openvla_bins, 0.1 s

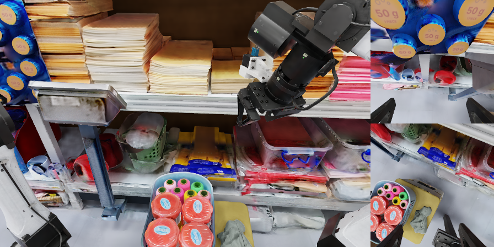R 156 -10 488, -22 54 82, 93 -14 34, 74. L -552 -62 611, 9 3 100, 100 -3 -9, 95. Camera 305, -2 -85 -53

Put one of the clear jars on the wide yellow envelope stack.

110 140 120 124 119 120 199 128 128 128 128 128 128 255
